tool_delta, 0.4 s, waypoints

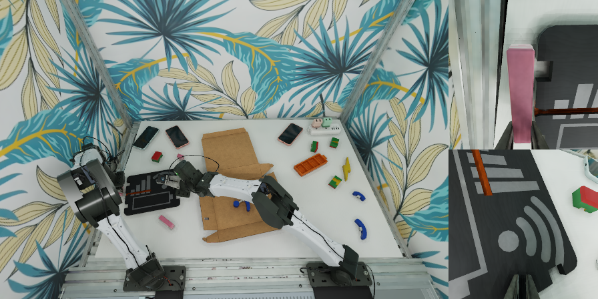R -228 833 477, -66 65 38, 14 -38 91, 6. L -451 814 438, 1 100 3, 98 -1 18, 17. Camera 859, -1 78 62, 100 2 0

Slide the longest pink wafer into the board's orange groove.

R492495504503496500499 L497503505499499498485
